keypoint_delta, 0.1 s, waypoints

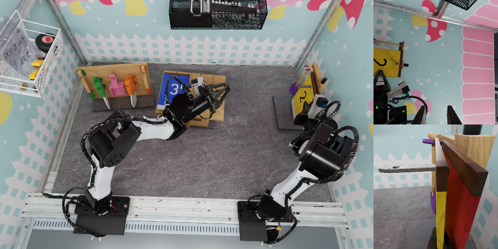R 489 776 525, 13 10 99, 99 0 -13, 4. L 140 647 508, 84 -24 50, -31 -95 7, 23. Camera 922, 0 87 48, 100 0 0

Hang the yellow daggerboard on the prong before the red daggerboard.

R500500500495500501505500499 L500500500499495500502504499
